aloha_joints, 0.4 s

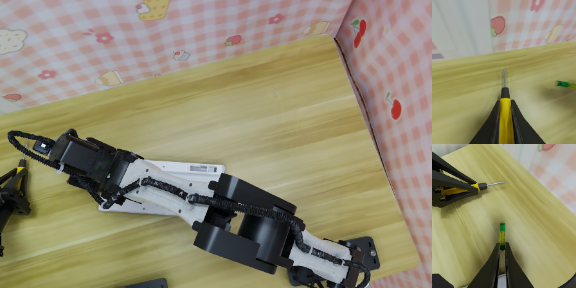R joints 57 135 98 -11 -2 -1, 318 280 43, 33 59 -73, 86 -50 -2, 9. L joints 53 109 40 13 54 46, 320 424 30, 84 -23 -48, -23 -97 7, 17. Camera 141 0 758, 22 -4 -98, -19 -98 0
[0.917, 1.905, 0.704, 0.228, 0.945, 0.797, 0.18, 1.001, 2.349, 1.708, -0.188, -0.043, -0.016, 0.10]

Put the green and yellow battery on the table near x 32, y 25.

[0.926, 1.981, 0.679, 0.380, 0.993, 0.817, 0.00, 1.009, 2.443, 1.783, -0.109, -0.002, -0.003, 0.04]
